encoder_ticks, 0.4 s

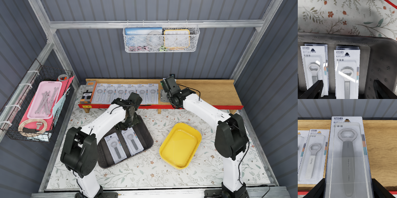R joints 32 117 101 -35 24 25, 496 -76 177, 71 -4 -71, -5 -100 1, 68. L joints -27 102 81 -62 -13 -54, 335 167 114, 20 11 -97, 47 -88 0, 83. Camera -107 54 902, 62 -1 -78, -2 -100 -1
2416,3382,3202,1655,2324,2335,68,1735,3213,2974,1348,1905,1431,83

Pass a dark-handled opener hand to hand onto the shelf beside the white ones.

2422,3436,3186,1731,2349,2352,54,1735,3213,2974,1348,1905,1431,84
